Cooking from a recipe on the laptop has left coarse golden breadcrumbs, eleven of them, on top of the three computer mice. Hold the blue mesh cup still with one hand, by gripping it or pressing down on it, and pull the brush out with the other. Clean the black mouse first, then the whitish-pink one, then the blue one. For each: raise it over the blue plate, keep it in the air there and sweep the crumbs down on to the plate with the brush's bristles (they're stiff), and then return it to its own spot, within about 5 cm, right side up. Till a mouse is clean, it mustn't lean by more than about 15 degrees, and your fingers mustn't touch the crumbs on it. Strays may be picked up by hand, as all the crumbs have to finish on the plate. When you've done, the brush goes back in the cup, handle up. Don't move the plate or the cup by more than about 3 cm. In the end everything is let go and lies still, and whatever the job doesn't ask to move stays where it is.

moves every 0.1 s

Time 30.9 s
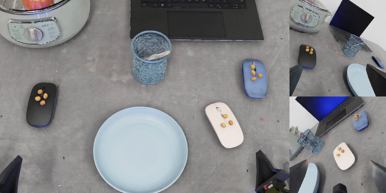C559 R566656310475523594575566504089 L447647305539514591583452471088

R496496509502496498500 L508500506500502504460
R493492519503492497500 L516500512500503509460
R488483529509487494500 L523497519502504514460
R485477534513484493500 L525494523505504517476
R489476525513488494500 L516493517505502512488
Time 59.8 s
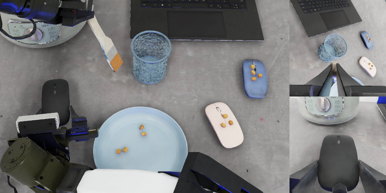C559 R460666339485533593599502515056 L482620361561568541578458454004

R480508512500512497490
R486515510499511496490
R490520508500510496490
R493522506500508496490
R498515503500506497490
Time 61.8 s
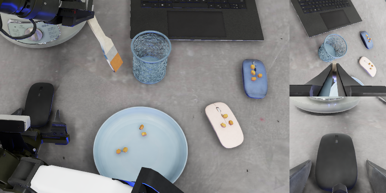C559 R449679344502534594600500498080 L482620361561568541578458454004

R502502500
hold
hold
hold
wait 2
R500489497
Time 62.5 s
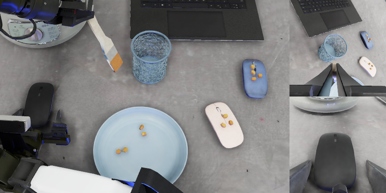C559 R450680344503534594600499497080 L482620361561568541578457454004

R500478494
R505467490499499500500
R511462489499498501500
R510473492
R518489494497497501500
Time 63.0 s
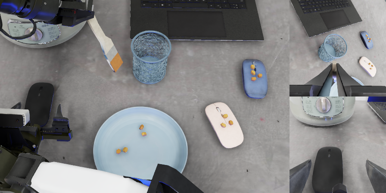C559 R453666341502534594600500498080 L482620361561568541578457454004

R529499493496496499500
R530497493496496500500
R531494496497497502500
R533497495496496501500
R531498495496495501500
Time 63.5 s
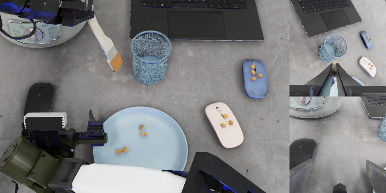C559 R471666337498540591600498503080 L482620361561568541578457454004

R531497495496495501500
R532497495496495501500
R533497495496495501500
R534498496496494501500
R534498495495494501500
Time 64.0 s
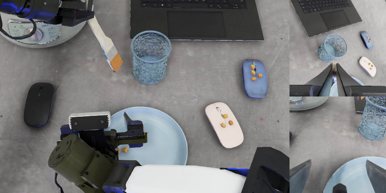C559 R489666335492547588600498510080 L482620361561568541578457454004

R534498495495494500500
R519498497497495500500
R520499497497495500500
R528500495496494501500
R535498496495494501500
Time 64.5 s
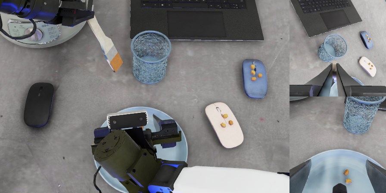C559 R504666333488553584599498516080 L482620361561568541578457454004

R520498497497495501500
R519499496497495500500 L501503494
R527500494496494500500 L502506489
R535498495496494500500 L503504487
R521498497498495500500 L503500493
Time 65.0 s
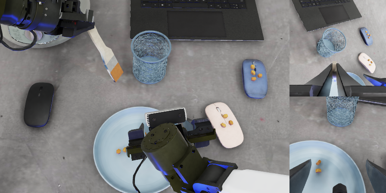C559 R518666332484558580598499521080 L483623356562568540578457454004

R520499496497494500500 L504503489
R527500495496494501500 L504508482
R535500495496494500500 L507509477
R520501496497494500500 L504503487
R520502496497494500500 L504503487
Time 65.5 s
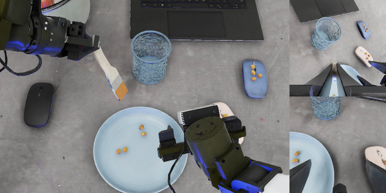C559 R531666331479562575596500526080 L485627348562568540578457454004

R527502495496494500500 L505507482
R535502495496494500500 L507509477
R519501496498494500500 L504504487
R516502495498494500500 L503503489
R518501496498494500500 L503504487
